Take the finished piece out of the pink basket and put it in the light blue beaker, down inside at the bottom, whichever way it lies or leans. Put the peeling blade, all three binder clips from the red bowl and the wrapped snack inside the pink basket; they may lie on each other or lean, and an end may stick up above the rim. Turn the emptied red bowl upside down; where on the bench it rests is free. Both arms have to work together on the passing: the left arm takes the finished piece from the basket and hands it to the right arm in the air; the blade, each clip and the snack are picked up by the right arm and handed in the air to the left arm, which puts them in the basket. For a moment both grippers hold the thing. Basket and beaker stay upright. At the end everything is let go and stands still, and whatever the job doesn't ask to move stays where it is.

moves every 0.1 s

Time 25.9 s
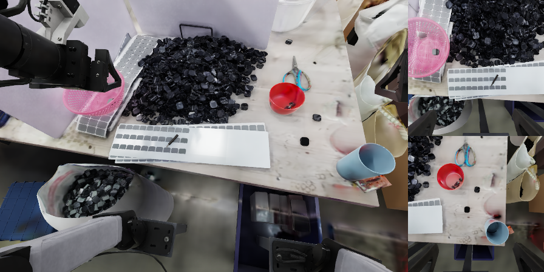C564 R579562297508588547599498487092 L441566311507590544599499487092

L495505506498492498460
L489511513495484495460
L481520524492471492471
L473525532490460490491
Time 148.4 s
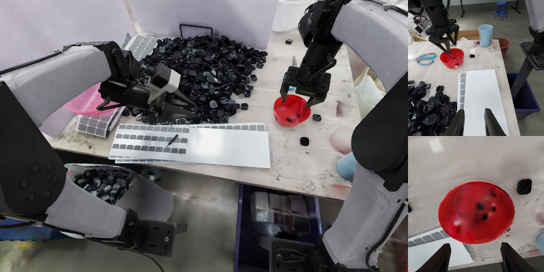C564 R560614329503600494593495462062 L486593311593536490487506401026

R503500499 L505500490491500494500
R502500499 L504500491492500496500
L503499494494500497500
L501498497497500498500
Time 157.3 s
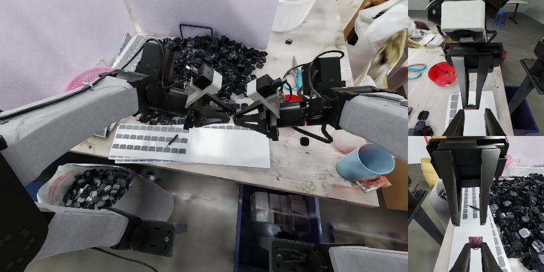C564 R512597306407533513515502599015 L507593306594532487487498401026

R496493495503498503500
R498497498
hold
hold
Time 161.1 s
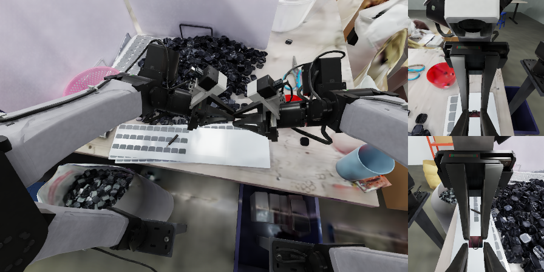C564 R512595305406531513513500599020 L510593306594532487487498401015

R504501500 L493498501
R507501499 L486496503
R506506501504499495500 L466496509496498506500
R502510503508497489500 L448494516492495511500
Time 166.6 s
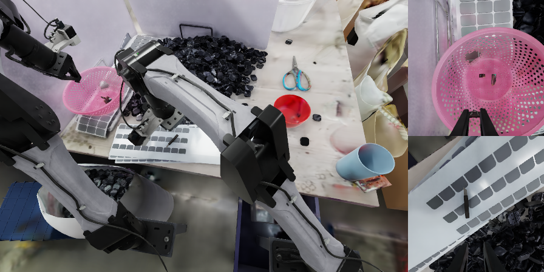C564 R464619314491599509423487562020 L391601350504596528594506467015

R497524493497499498500 L495555511498500499500
R498525492497499497500 L499558505496500498500
R498522495497499497500 L500553503496500499500
R499522497497499497500 L502545498496500498500
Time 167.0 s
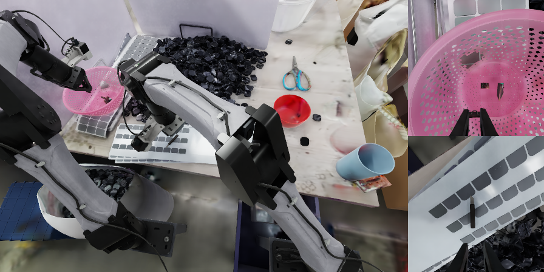C564 R464623312493600507422490561020 L390615351505597524594503467015

R500524498497500496500 L503540495496500498500
R500526498496500496500 L505532492495500498500
R500529498496500496500 L507528489494500497500
R500530498496500496500 L506520490495500498500
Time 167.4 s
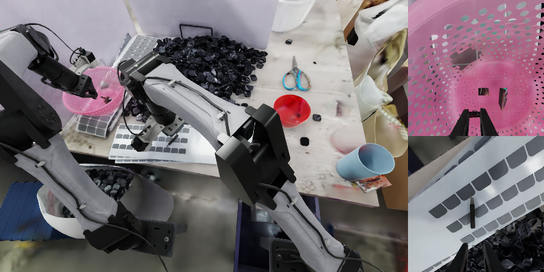C564 R464623312493600507422490561020 L391622350507597522594501467015

R500531498496500495500 L506516490495500498500
R500531498496500495500 L505513491495500498500
R500530498495500496500 L505511492496500498500
R500527498496500496500 L505511492496500498500
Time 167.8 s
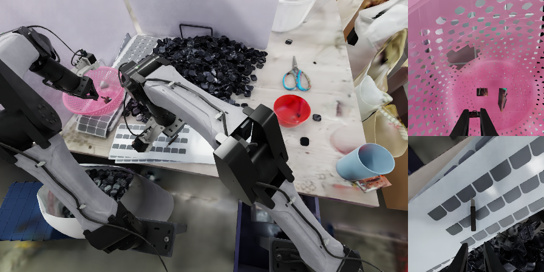C564 R464625312494600506421492561020 L391623350507597522594501467015

R500525498496500496500 L505511492496500498500
R500521499497500497500 L505511492496500498500
R500513499 L505511492496500498500
R500503499 L505510493496500498500
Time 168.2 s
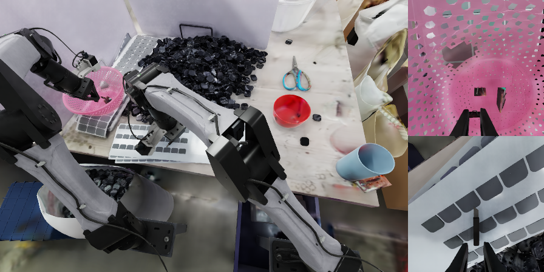C564 R464632311498600503421496562020 L391624349508598520594499467015

L503507496
R499498500 L502504497
L501503497
R499498501 L501502498
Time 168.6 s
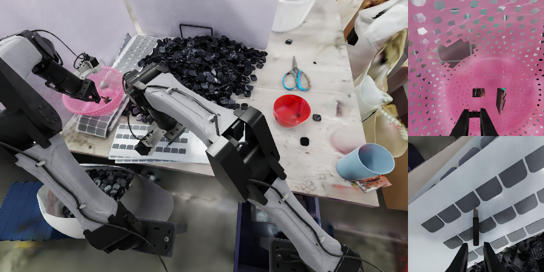C564 R464631311497600503421496561020 L392625348508598519594499467015

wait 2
R502502499
R502502498
R502502498
R502502498
R502502498
R502502498
R502502498
R502502498
R502502498
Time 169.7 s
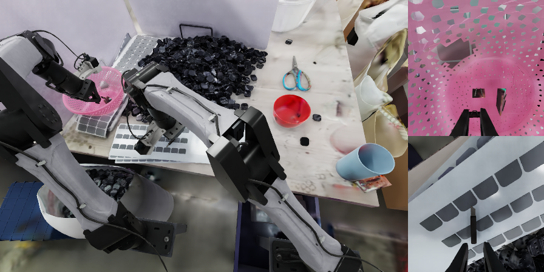C564 R464631312497600504421495561020 L392626348508598519594498467015

R502502499
hold
hold
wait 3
R500501500 L500499500500500501511
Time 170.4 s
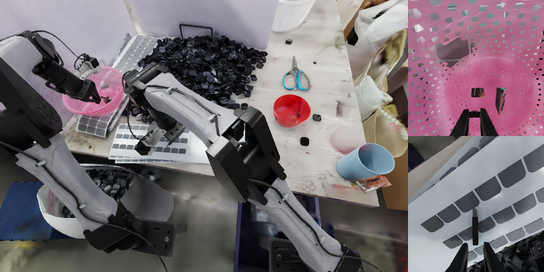C564 R464631311497600503421496561020 L392626348509598518594498467017

R501502501 L499499500500500501511
R501504501 L499499500500500500507
R501505503500500500500
R500505505500501500500
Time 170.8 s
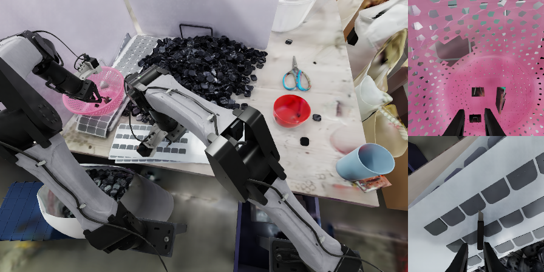C564 R465633310499600501421498562020 L392626348508598518594498467025

R499505507
R499507507
R498506506501500500500
R497505506
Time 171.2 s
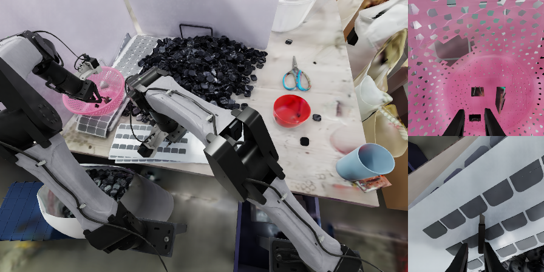C564 R465634310500600501421499562020 L392626348508598518594498467025

R497507506 L500499502
R498508507500501500500 L500499502
R498509506 L500498502
R498510506 L500498502
R500500500 L500500500
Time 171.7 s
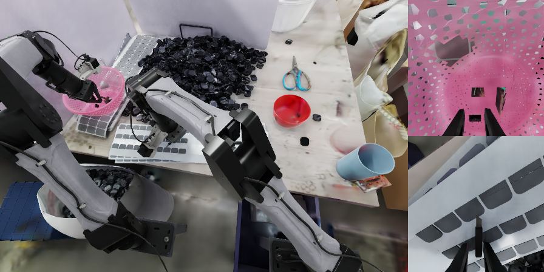C564 R465636311500600501421499562020 L392626348508598518594498467025

L500500500
hold
hold
R500499500500500500486
R500499500500500500486
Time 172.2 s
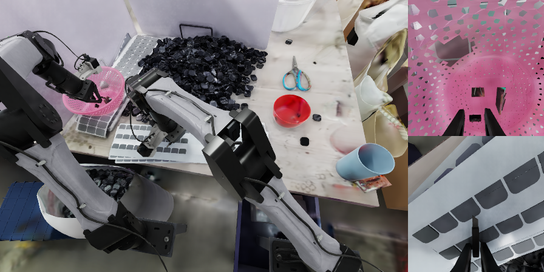C564 R464636311499600502422498562010 L392626348508598518594498467025

R502499499499500499493
R503499498
R502499498
R502499499
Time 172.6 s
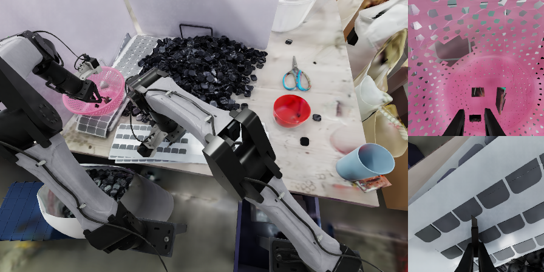C564 R465635311500600500422500562007 L392626348508598518594498467025

hold
R498499502
R498499503
R498500503
